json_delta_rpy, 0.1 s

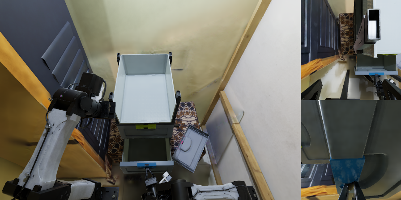R 142 79 156, 96 27 -9, -7 -7 -100, 11. L 277 267 558, 45 2 -89, 1 -100 -2, 95. Camera -94 55 1103, 62 1 -78, 0 -100 -1

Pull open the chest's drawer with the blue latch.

{"right": {"position": {"x": 0.6, "y": -0.1, "z": 0.2}, "rotation": {"roll": 0.0, "pitch": -0.1, "yaw": -0.2}, "grip": 0.00}}
